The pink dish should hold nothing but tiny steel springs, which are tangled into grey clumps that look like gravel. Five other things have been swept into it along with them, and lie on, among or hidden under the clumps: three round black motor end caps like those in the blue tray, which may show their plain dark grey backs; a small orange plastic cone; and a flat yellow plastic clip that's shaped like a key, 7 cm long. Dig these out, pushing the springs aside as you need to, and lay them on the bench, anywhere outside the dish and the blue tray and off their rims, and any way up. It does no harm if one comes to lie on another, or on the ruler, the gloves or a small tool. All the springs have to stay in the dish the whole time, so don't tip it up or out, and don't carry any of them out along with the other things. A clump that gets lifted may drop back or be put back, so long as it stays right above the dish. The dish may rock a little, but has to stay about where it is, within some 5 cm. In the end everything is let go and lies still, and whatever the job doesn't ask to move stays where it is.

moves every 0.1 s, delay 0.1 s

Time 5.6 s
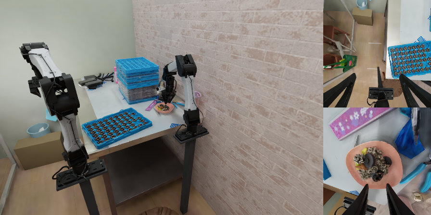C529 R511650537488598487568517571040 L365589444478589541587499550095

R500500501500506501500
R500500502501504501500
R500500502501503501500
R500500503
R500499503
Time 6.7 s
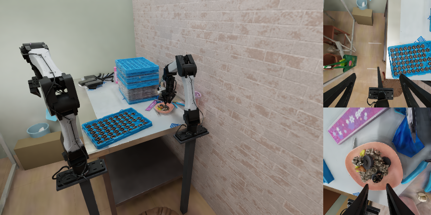C529 R511650538487598487573518566040 L365589444478589541587499550095

R498514499
R497516499
R496516500
R496516501
R496512502
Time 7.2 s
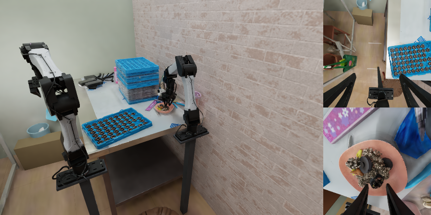C529 R512655537487598488573518566040 L365589444478589541587499550095

R496510501
R497509500
R497508498
R497508498
R497507498
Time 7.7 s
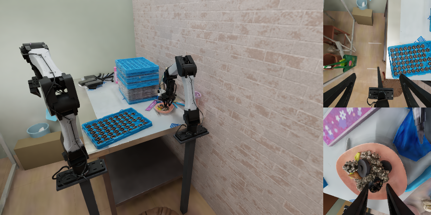C529 R511656538486599490573517566040 L365589444478589541587499550095

R498507497498499499494
R498506497498499499494
R498504498499499499488
R499502499499499500488
R500502500500500500488
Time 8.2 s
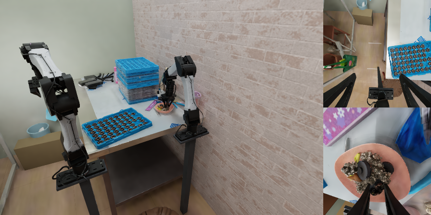C529 R511657537486598489573518566030 L365589444478589541587499550095

R500501500500500500488
R500501500500500500494
R500501500500500500494
R500496500500500500494
R500490500500500500504
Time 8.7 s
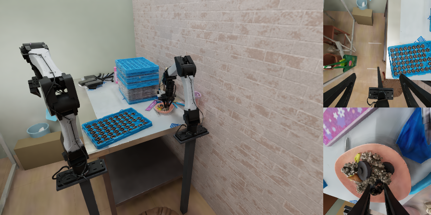C529 R511658537486598488573518566030 L365589444478589541587499550095

R500480500
R500469500
R500464501
R500463500
R501471498
R501476497
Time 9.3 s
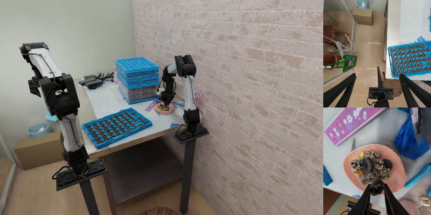C529 R510652537487598487573519566030 L365589444477589541587499550095

R501479499
R500480501503500501500
R499480502504500501500
R499480503504500501500
R499483503504500501500
